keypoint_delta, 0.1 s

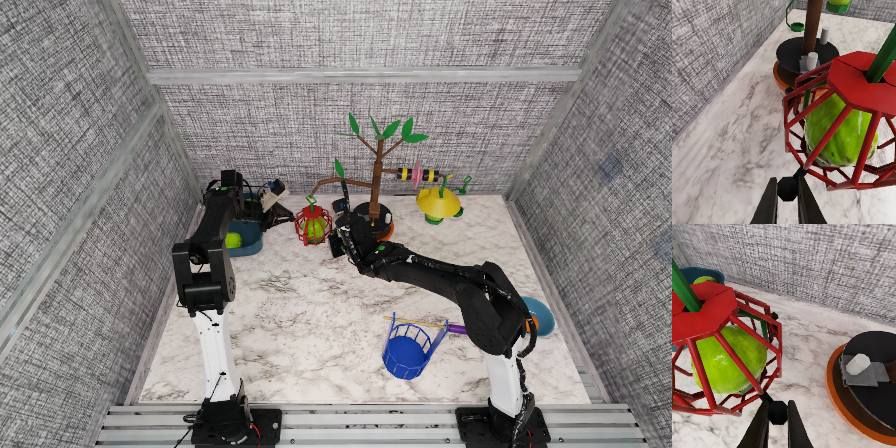R -2 724 579, -34 50 80, 92 0 40, 14. L -147 723 639, 82 50 30, 34 -1 -94, 13. Camera 887, -1 77 64, 100 1 0

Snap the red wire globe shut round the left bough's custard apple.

R499503501514502505489502494 L501503501495500513504500487
